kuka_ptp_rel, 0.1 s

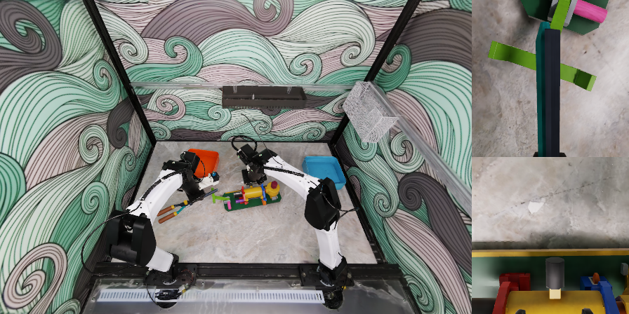R joints 40 121 107 -62 7 28, 370 -21 120, 29 6 -96, 20 -98 0, 37. L joints -13 86 69 -65 11 45, 271 205 136, 10 -22 -97, -86 -51 2, 12. Camera -135 54 887, 65 0 -76, 1 -100 1

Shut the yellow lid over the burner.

R: PTP_REL {A1 -0.03, A2 -0.03, A3 -0.15, A4 0.07, A5 -0.01, A6 -0.02}
R: GRIP(37.7)
L: GRIP(0.0)
